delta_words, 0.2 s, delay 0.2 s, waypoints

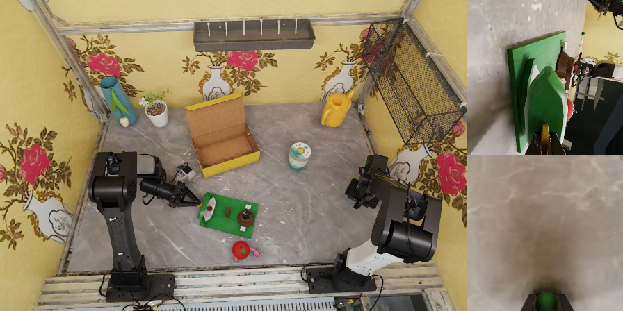R 436 904 407, 19 95 26, 83 -2 -56, 16. L -145 875 379, 91 34 -24, 33 -94 -8, 4. Camera 919, -1 84 55, 100 2 0

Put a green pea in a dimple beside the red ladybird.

R left 3 up 14 near 3 tipaway 0 close 6 L right 0 tipaway 0 close 4
